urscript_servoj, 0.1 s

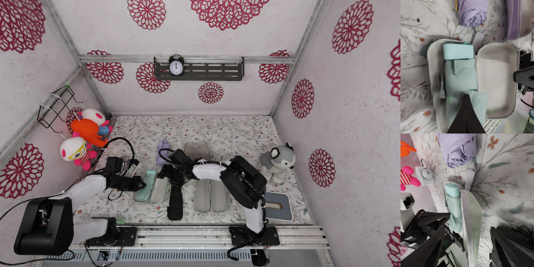R joints 51 110 65 -8 -23 68, 239 100 64, 6 68 -73, -11 -72 -68, 77. L joints -1 72 28 -29 33 0, 215 207 46, 23 -55 -80, -18 -83 52, 0. Camera -140 -68 862, 65 -1 -76, 0 -100 0
servoj([0.8891, 1.9131, 1.1394, -0.1451, -0.4011, 1.1781]) # right
rq_move(43) # right
servoj([-0.0113, 1.2588, 0.4914, -0.5107, 0.5812, 0.0053]) # left
rq_move(255) # left

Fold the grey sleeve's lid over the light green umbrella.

servoj([0.9025, 1.9292, 1.2033, -0.1099, -0.4041, 1.2015]) # right
rq_move(54) # right
servoj([-0.0133, 1.2738, 0.4724, -0.5108, 0.5499, 0.0135]) # left
